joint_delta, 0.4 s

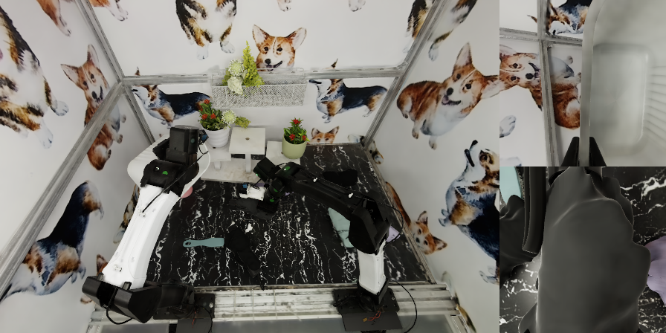R joints 43 114 100 -60 -11 -28, 299 30 131, 5 33 -94, 96 -27 -4, 48. L joints -17 78 95 -52 -49 53, 354 326 407, 74 56 -37, -20 -35 -92, 6. Camera -125 72 885, 64 0 -76, -3 -100 -2

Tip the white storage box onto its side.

R613714772513556651494 L561530537622422652494
